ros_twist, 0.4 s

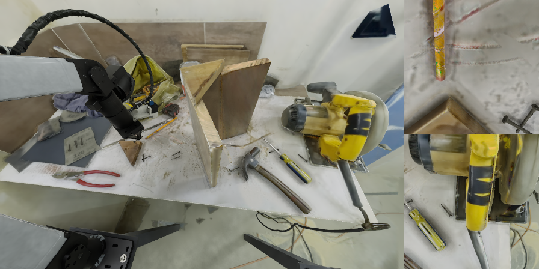R 279 -356 314, 46 1 -89, 0 -100 -1, 93. L 327 293 69, -1 0 -100, -61 -79 1, 2. Camera 112 12 457, 53 11 -84, 11 -99 -6

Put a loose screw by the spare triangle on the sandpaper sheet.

right_twist: {linear: {x: 0.000, y: 0.000, z: 0.000}, angular: {x: 0.00, y: 0.00, z: 0.00}}
right_gripper: {position: 0.093}
left_twist: {linear: {x: -0.073, y: 0.166, z: 0.013}, angular: {x: -0.01, y: 0.00, z: 0.02}}
left_gripper: {position: 0.000}
